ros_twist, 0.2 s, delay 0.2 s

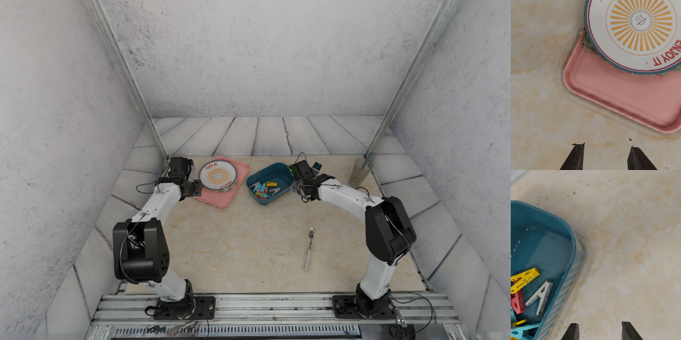R 426 -141 128, 60 -10 -79, -46 -85 -25, 31. L 406 325 152, 56 2 -83, 2 -100 -1, 31. Camera -139 59 879, 67 0 -74, 0 -100 -1

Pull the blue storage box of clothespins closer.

right_twist: {linear: {x: 0.018, y: 0.091, z: -0.003}, angular: {x: 0.20, y: 0.20, z: -0.22}}
right_gripper: {position: 0.030}
left_twist: {linear: {x: 0.003, y: 0.002, z: 0.001}, angular: {x: 0.00, y: 0.00, z: 0.00}}
left_gripper: {position: 0.030}
